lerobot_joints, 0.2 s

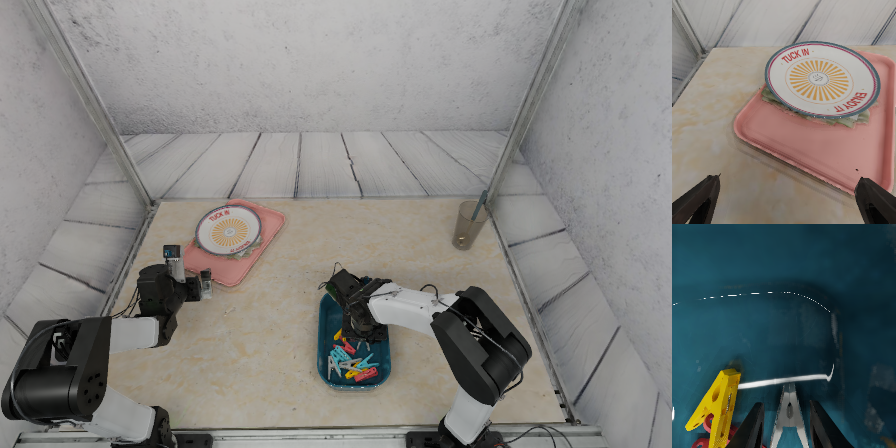R joints 41 97 55 -40 10 45, 251 -124 25, 22 -4 -98, -10 -100 2, 34. L joints 3 88 26 34 0 1, 390 326 89, 89 5 -45, 4 -100 -2, 93. Camera -153 -57 875, 67 0 -74, -1 -100 0
{"right_j1.pos": 40.8, "right_j2.pos": 97.3, "right_j3.pos": 54.6, "right_j4.pos": -39.7, "right_j5.pos": 9.8, "right_j6.pos": 45.0, "right_grip.pos": 36, "left_j1.pos": 3.1, "left_j2.pos": 87.8, "left_j3.pos": 26.1, "left_j4.pos": 34.0, "left_j5.pos": 0.0, "left_j6.pos": 1.4, "left_grip.pos": 99}

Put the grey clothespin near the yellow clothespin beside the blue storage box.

{"right_j1.pos": 40.5, "right_j2.pos": 97.6, "right_j3.pos": 53.8, "right_j4.pos": -38.4, "right_j5.pos": 9.7, "right_j6.pos": 44.8, "right_grip.pos": 37, "left_j1.pos": 3.1, "left_j2.pos": 87.8, "left_j3.pos": 26.1, "left_j4.pos": 34.0, "left_j5.pos": 0.0, "left_j6.pos": 1.4, "left_grip.pos": 100}
